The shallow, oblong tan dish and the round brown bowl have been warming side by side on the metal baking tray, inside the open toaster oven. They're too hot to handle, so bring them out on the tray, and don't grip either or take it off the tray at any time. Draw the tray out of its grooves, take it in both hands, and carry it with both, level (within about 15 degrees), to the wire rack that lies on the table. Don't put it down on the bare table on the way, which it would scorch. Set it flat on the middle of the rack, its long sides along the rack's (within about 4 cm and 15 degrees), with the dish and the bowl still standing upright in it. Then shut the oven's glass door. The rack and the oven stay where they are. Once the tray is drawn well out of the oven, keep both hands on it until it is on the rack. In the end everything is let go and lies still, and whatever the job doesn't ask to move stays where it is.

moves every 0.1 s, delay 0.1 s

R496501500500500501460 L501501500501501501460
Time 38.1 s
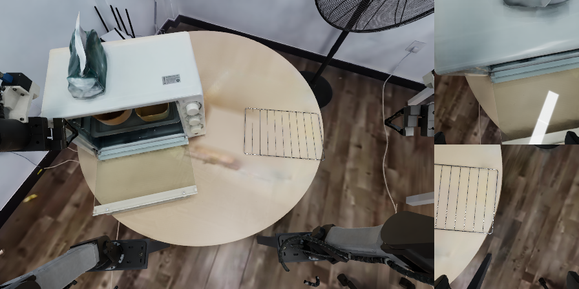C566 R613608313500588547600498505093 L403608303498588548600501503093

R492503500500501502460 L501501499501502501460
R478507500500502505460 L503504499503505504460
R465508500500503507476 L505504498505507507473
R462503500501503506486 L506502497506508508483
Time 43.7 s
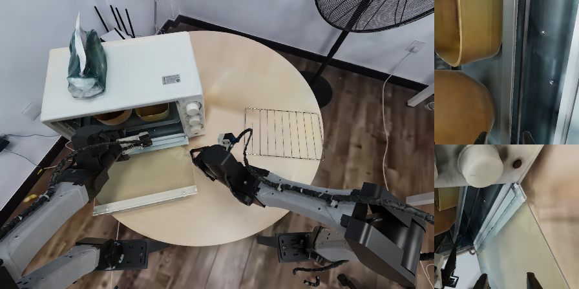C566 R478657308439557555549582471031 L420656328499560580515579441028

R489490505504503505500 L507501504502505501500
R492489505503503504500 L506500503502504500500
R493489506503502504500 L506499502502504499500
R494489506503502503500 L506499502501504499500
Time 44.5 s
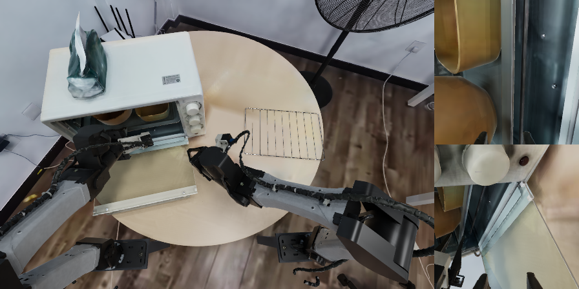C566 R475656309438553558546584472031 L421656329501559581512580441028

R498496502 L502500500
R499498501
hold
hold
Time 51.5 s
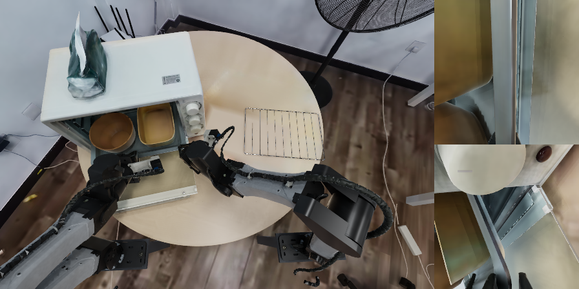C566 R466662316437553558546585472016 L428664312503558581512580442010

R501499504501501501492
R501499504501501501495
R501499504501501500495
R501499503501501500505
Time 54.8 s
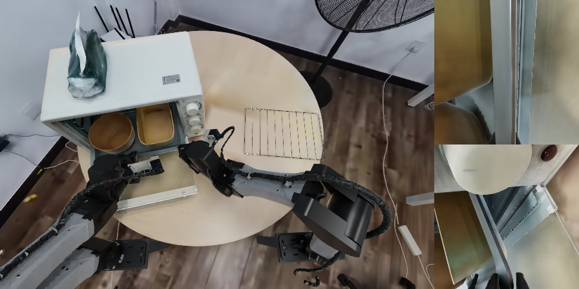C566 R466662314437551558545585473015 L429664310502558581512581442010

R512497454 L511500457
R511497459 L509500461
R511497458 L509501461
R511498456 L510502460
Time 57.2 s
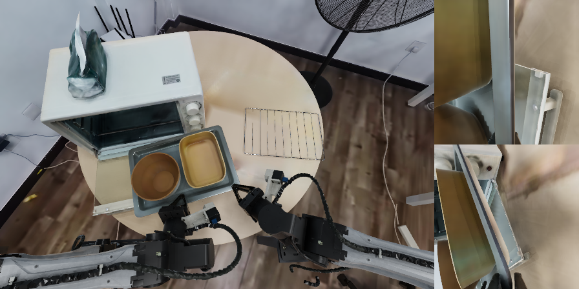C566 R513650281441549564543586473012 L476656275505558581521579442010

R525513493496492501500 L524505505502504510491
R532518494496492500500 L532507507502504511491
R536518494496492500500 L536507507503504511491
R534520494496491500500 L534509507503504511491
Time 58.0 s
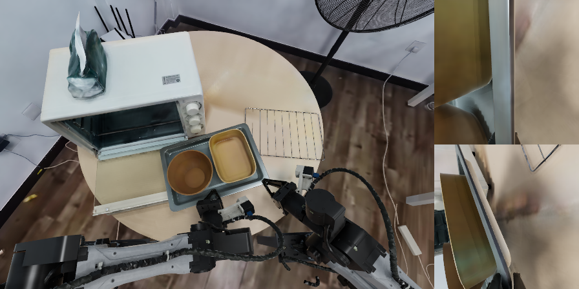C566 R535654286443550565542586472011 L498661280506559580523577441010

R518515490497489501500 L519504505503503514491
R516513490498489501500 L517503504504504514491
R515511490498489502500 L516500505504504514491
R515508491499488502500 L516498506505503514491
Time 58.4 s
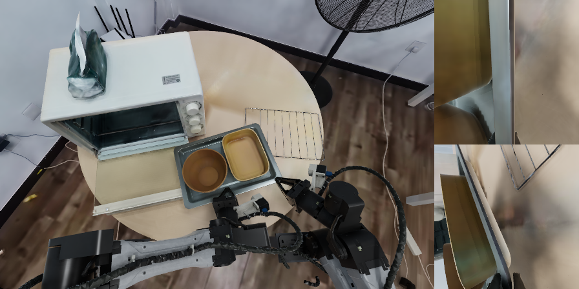C566 R546656288444551565542585469011 L509663281507561579523576440010

R515505493500488502500 L516496506505503514491
R514500494501488502500 L516493507507503514491
R513497495503488503500 L515490509508503514491
R514495497505488502500 L516489511509503514491
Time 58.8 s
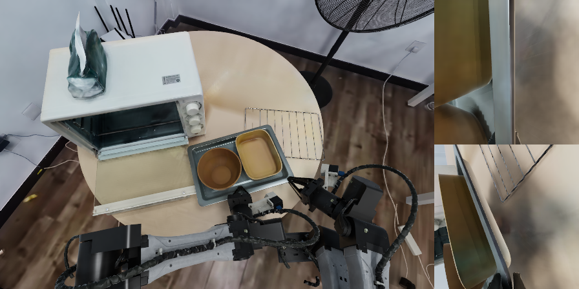C566 R557659289444554563540584464011 L519666283509563577522574437010

R516494499507489502500 L518488513509503514491
R519493503508491501500 L521488518509504513491
R521491507509492500500 L524487522509505513491
R516490508510493500500 L519487523509505512491
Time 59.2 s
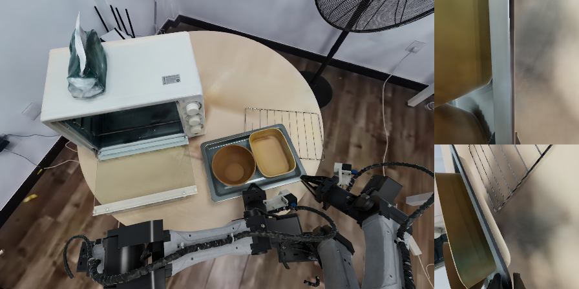C566 R568660291444554562538584461011 L530666286511563577519575436010

R516489512510495499500 L518487527510506512491
R515490515509498500500 L519488531510507511491
R519489520508500500500 L523488536509508511491
R511490516508499500500 L515490527509507511491
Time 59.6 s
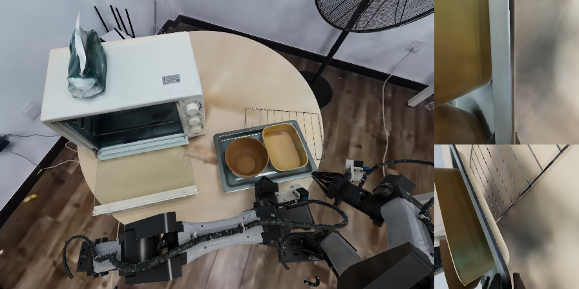C566 R577660295446554564538584461011 L539666293515562577513576436010

R510491518508500500500 L514491529509507511491
R511493519507501501500 L514493532508508511491
R517493525506503501500 L521493539508509510491
R519496528506504501500 L523498542508510509491
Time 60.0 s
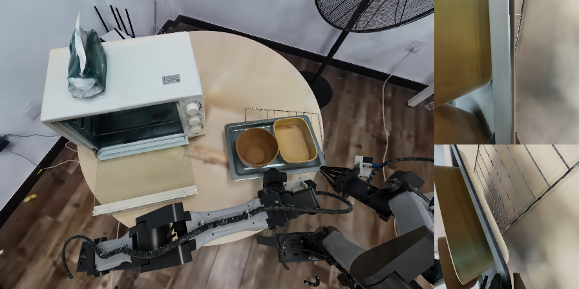C566 R585660299450554568536584460011 L547666301520562576508576436010

R518500528506505501500 L522502543508510509491
R516504527506505501500 L521505541508510509491
R515508527505505500500 L520511540507509509491
R512511526505504500500 L517513537507508509491
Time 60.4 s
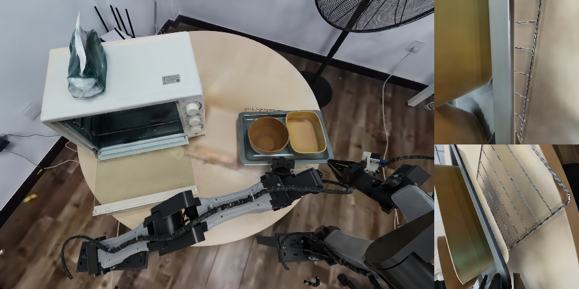C566 R594664306457554573532584457011 L556670312528561574502576436010

R507510523504502501500 L511512532506507509491
R500512518504500501500 L504514525506505509491
R495512514504499501500 L499514518505503509491
R494511511504498500500 L498513514505502509491
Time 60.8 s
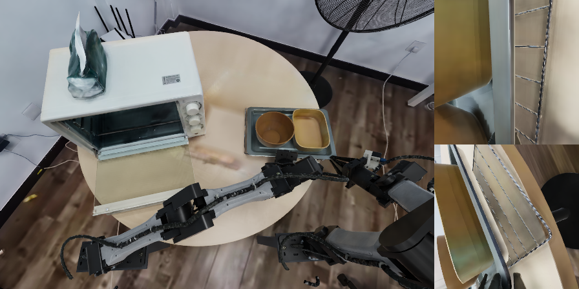C566 R598670311460554574529584454011 L561676318532562571497576435010

R494508510504498500500 L497511512505501508491
R492505509504497500500 L496508510506501508491
R491504507504497500500 L494507509505500508491
R491505506504497499500 L494509507505500507491
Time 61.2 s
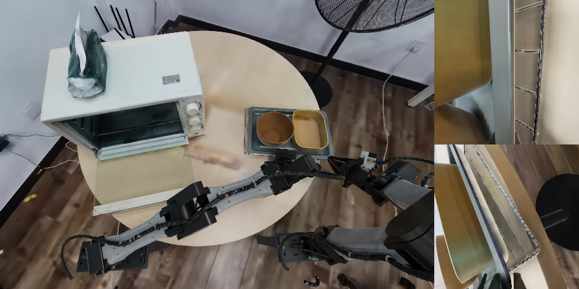C566 R599674312461554574528584453011 L562679320533562571495576436010

R491506505503497499500 L494510506504500507491
R491505505503497499500 L494511505503500507491
R491505504502496499500 L494511504503499506491
R491505504502497498500 L495512503502499506491
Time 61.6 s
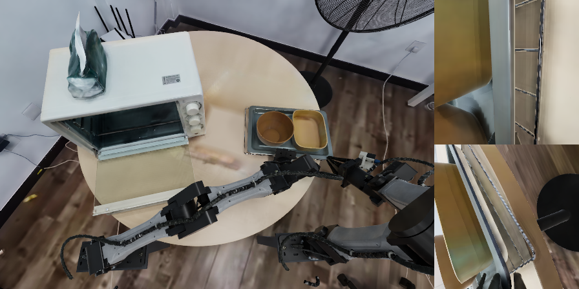C566 R599676312460553575527585454012 L562680321532561572494577437010

R491503504502497498500 L494511503502499505491
R491502503502497498500 L494510503501499505491
R491502502502497498500 L494510502501499505491
R490501502502497498500 L494510502501499505491
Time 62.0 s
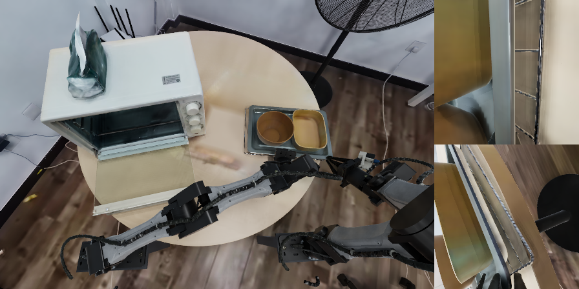C566 R599676313460553575527585454012 L562680321532561572494578437010

R490501502501497498500 L494510502501499505491
R490501502501497498500 L494510502501499505491
R491501502501497498500 L494509501501499505491
R492500501501497499500 L495509500501499505491
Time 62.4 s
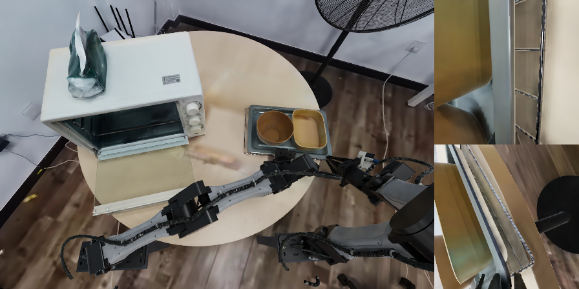C566 R599677313461553575529585455012 L562681322532561573494578438010

R492500499501497500500 L494508500501499504491
R492499498500497501500 L494508500500499504491
R492499498500497502500 L494507500500499504491
R492499498500497502500 L494507500500500504491
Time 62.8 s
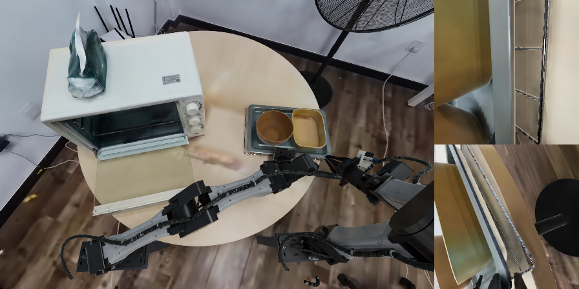C566 R599677314462554575530584455012 L562681322531561573494578438010

R493499498500497502500 L495507500500500504491
R493498498500498502500 L495507500500500504491
R493498498501498502500 L496507499500500504491
R495498498 L496506500
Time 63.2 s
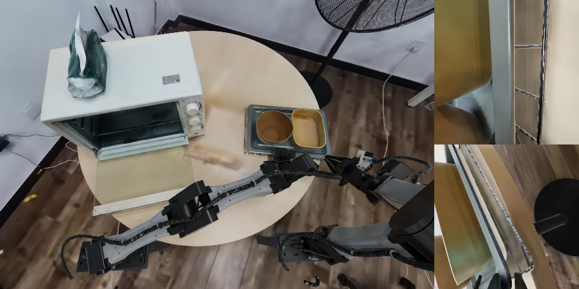C566 R599677314462554575531584455013 L561681322531561573493578438010

R495498498 L497505500
R495498498 L497505500
R495498498 L498505500
R497498499 L499500500500500502514
R500498500 L500495500
R500498500 L501491502500500501509
R501498500 L505490501497500496500
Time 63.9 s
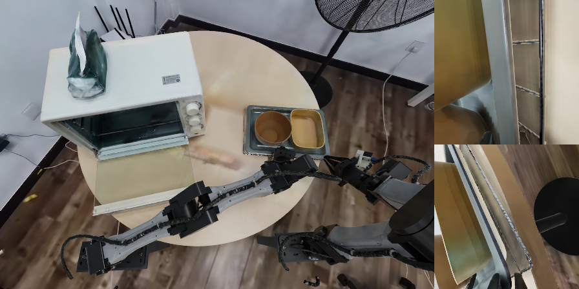C566 R598677313461554574532584456013 L560681322526561575485579441022

R502498501 L506490502496499493500
R503498501 L507489503496498491500
R503498501499501503500 L506486498496498489500
R504498501499501503500 L505484494497498488500
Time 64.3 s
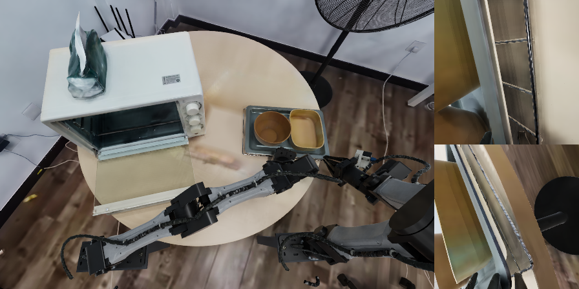C566 R597677313460554574532584457013 L559681322524562574481578441021

R504499501 L501480485497498488500
R504500500499502503500 L498474476496498488500
R503503500499502503500 L494468468496497488500
R502505500499502503500 L492464463496496486500
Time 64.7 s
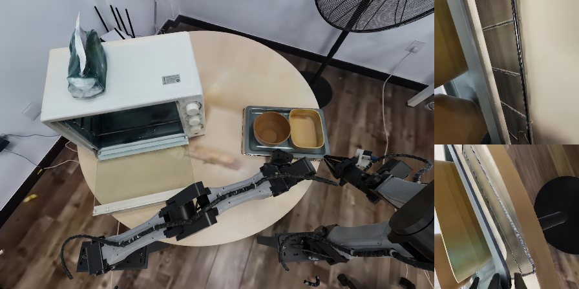C566 R597677313458554573532584457012 L554680318521563575478578441021

R503504501 L499464468497496484500
R505503503 L495466470497495483495
R506504503 L489465475500493482495
R506505502 L480460479501490481491
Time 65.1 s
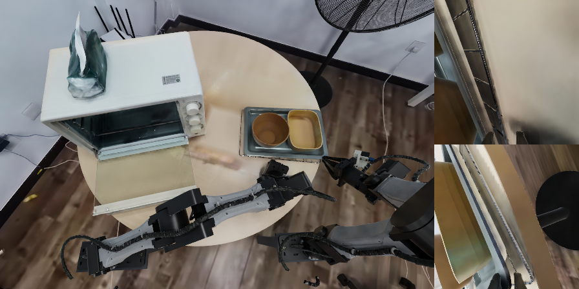C566 R596678313457553573530585456012 L546681307516565574473575440016

R506504502 L490458486501491479492
R505502502501503499514 L491457488503490477494
R505501503501503498500 L489457487504490476500
R504498503501502499496 L483458481504490477500
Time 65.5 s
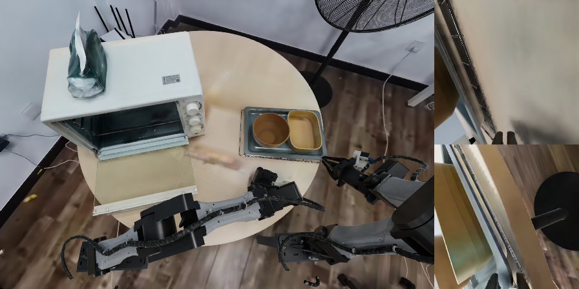C566 R598679314459555573533583456024 L534681302510564576472575440004

R501497502501502502490 L492457485504491476500
R499496501501502503508 L492457486504491475500
R498494502501502504513 L488461485505491475500
R498493502502502504507 L480464482505490477500
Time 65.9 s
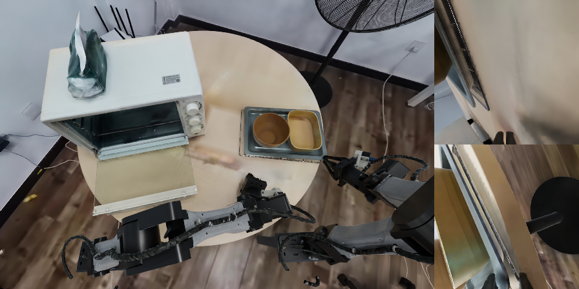C566 R598680314461556573534583455026 L524678296507561579473577442004

R498493502502502504500 L489465485504491477500
R498493502502502504500 L490465485504491476500
R498492501502502504500 L485467484504491476500
R499492500502502504500 L476470481504491478500
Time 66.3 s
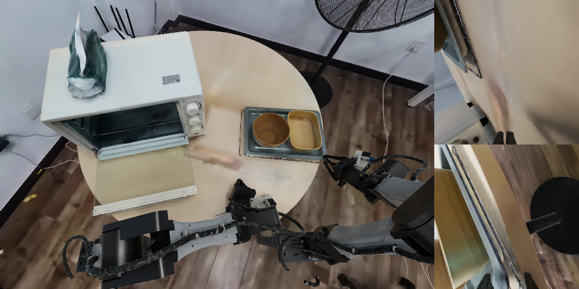C566 R598680314461556573534583455026 L514676290504557582475580445004

R499492500502502504500 L485471484503491477500
R500491497502501504500 L484472485503491477500
R501490494501501504500 L480474484503491478500
R502489491502501504500 L472477481504491479500
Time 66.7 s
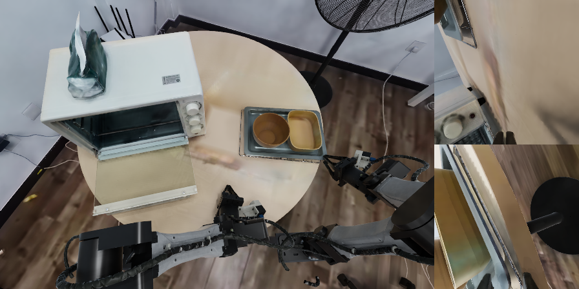C566 R598679313460556573533582454026 L504673284502554584477582448004

R503488493502501503500 L480477484503492479500
R504486492503500503500 L479479485503492479500
R504484490503499503500 L476481485503492479500
R507482488504500503500 L470483482503493480500
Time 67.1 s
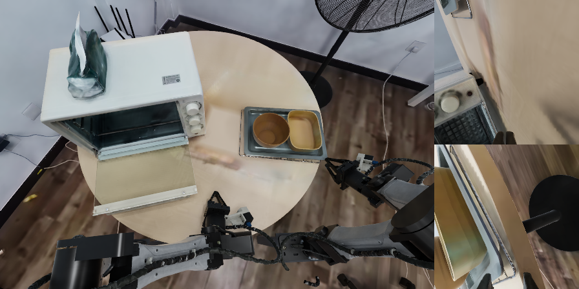C566 R600679310461557572533582453026 L494672279501550587479585452004

R505483491504499503500 L477483485503493480500
R504481489504499504500 L476485487503493479500
R504478487504499504500 L473488487503493479500
R506475483504500504500 L466490485503493480500
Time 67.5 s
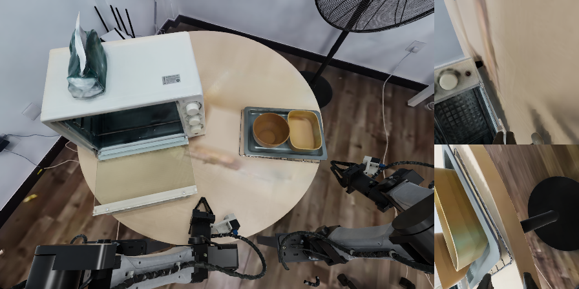C566 R603676306462557573533582453026 L483671274501546589479587456004

R503477486504499504500 L474490487502494480500
R501475487503499504529 L473492490502494480500
R500474489503499505529 L472494491501494480500
R500472489503500505515 L471496491501494480500
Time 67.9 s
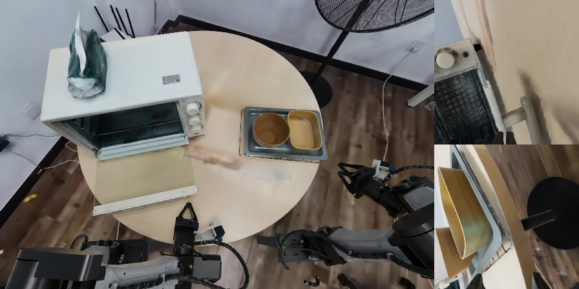C566 R606671301462557573534582454054 L472670271501542591479589459004

R500474491504500505500 L476496492500494480500
R498477493503500505500 L482496494500494480500
R498477495503501505538 L486497496499494481500
R498477496503501505538 L489497497499494481500
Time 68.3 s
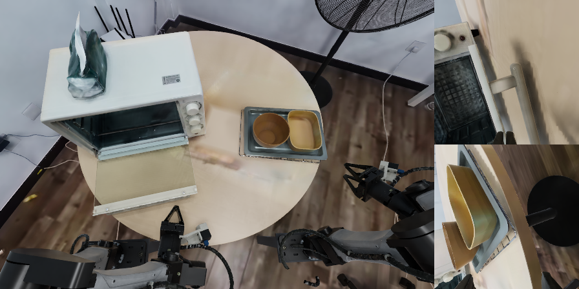C566 R607667299460557572535582454072 L464671269501539592481590462004

R499477497504502504520 L491497497499495481500
R500478497504502505500 L493497497498495482500
R499479498503502505500 L494498497498495482500
R500479499503502505500 L495498497498495483500
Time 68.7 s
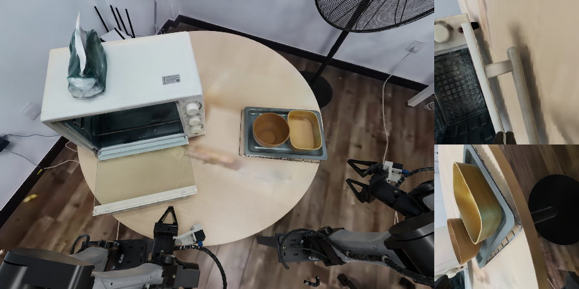C566 R607663297460557572535582454092 L460671268502538592482591463004

R500479499503502504500 L494499497498496483500
R500482499504502504500 L496499497498496483500
R499485500504502504500 L498498498497495483500
R499487501503502504500 L502497498497495483500
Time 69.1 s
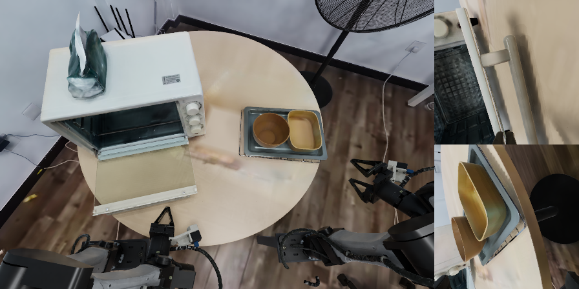C566 R607661297460557572535582455092 L458671268502537593482591464004

R499488501503503504500 L503497498497495484500
R500488502503503504500 L503498498497495484500
R500488502503503504500 L503498498497496484500
R500490502503503504500 L503498498497496485500
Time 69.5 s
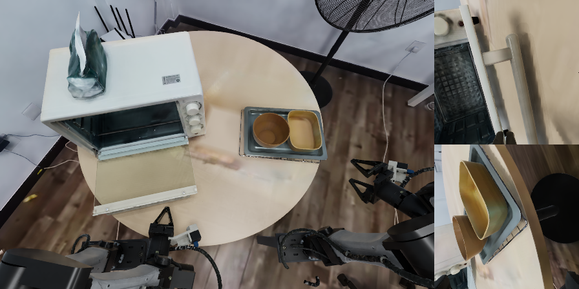C566 R607660297460556572534583455092 L458671268503538593487592463004

R500493502502502503500 L502500498498497489500
R500496501501501502500 L501502499498497493500
L500503499498498496500
L500503499498499498500
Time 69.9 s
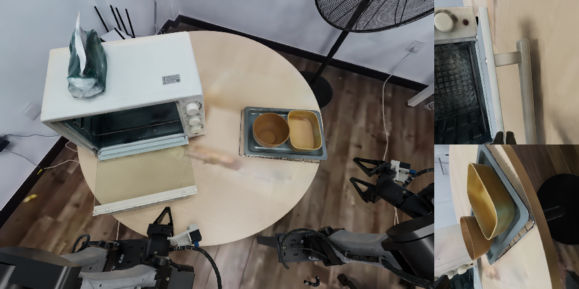C566 R607658297459553574531584457092 L459670268504538592496592462004

L500503499
L500503499
L499502500
hold
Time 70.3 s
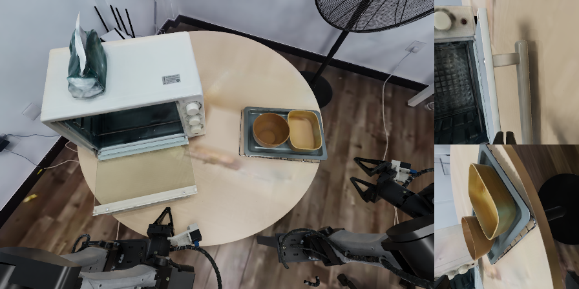C566 R607658297459553574531585457092 L459671267504539592498592461004

hold
hold
hold
hold
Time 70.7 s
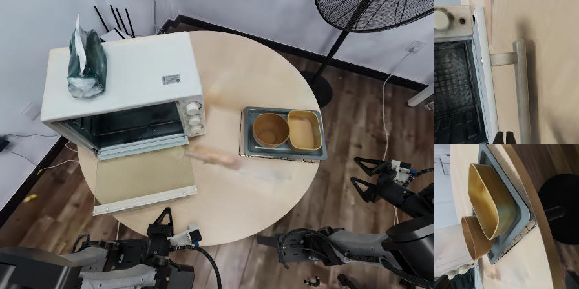C566 R607658297459553574531585457092 L459671267504540592497592461004

L500501504
L501504507
L502508514
L504510520
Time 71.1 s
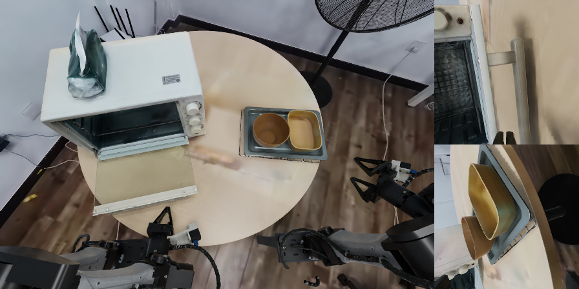C566 R607658297459553574531585457092 L458672269503541591496591460004

L507507521
L512503520502502497500
L514491515503503497500
L512481512503503497500
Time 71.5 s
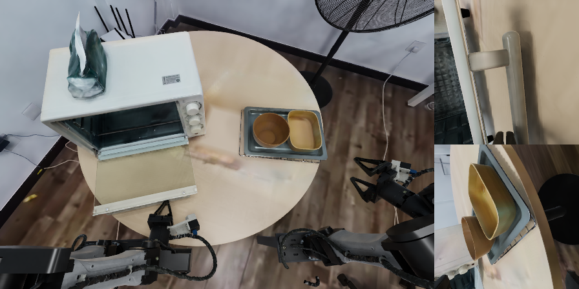C566 R607658297459553574531585457092 L456675275502542591496591458004

L510470511501502498500
L505464512500501499500
L502450520502500500500
L500436527504498501500
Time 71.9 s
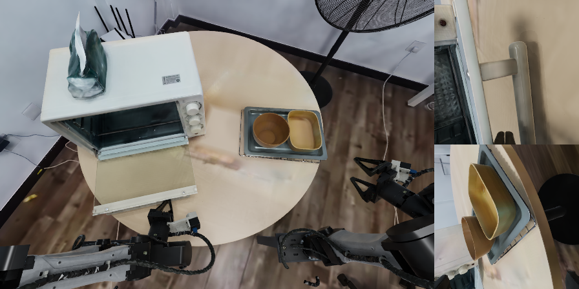C566 R607658297459553574531585457092 L458673275507554584495584446003

L498424535505497502500
L498433533510495502500
L495430537509495502500
L492431542507495503500
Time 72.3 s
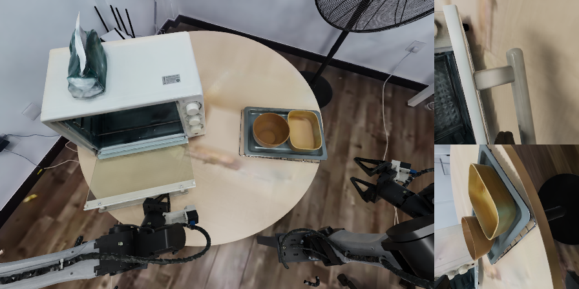C566 R607658297459553574531585457092 L458661279509562578492578438002

L493438539508494501500
L491434543507494500500
L490439546503496501500
L489435553499497500500
